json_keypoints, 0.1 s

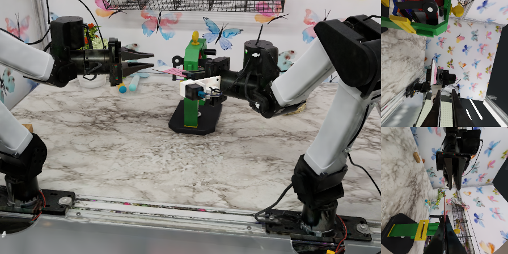R 241 -14 221, 39 92 -2, 11 -2 99, 1. L 248 79 247, 30 -95 -5, 16 0 99, 16. Camera -722 -154 617, 87 12 -48, 14 -99 0
{"right": {"points": [193.5, -124.2, 223.4, 239.5, -13.7, 210.2, 241.8, -14.1, 231.0]}, "left": {"points": [212.0, 193.8, 252.1, 250.6, 79.4, 264.3, 245.0, 79.4, 229.0]}}

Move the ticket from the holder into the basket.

{"right": {"points": [169.6, -106.3, 204.5, 244.4, -13.8, 186.2, 247.1, -14.2, 206.0]}, "left": {"points": [213.5, 192.0, 258.9, 252.2, 77.5, 270.4, 246.3, 77.7, 234.7]}}
